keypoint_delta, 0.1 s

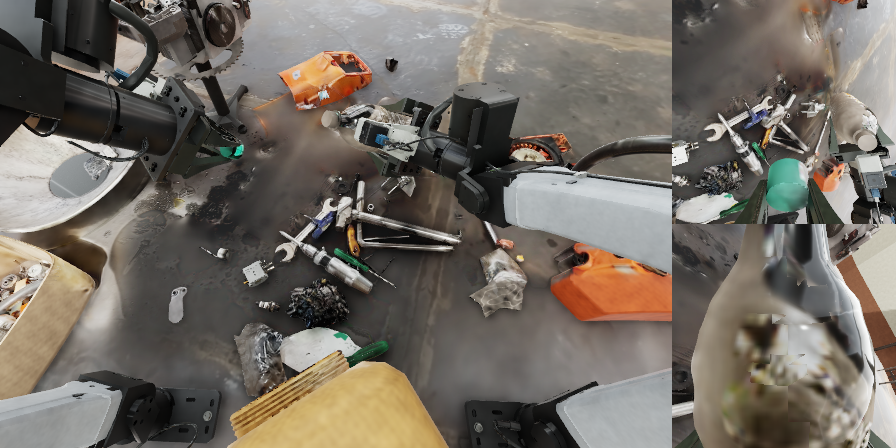R 70 387 388, -63 33 70, 27 -75 60, 75. L -154 307 281, 49 78 40, 64 -63 44, 27. Camera 563, -2 88 47, 100 2 0

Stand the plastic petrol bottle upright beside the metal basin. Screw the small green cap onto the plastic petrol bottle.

R497492493497484506492498491 L522479501514482499537475508
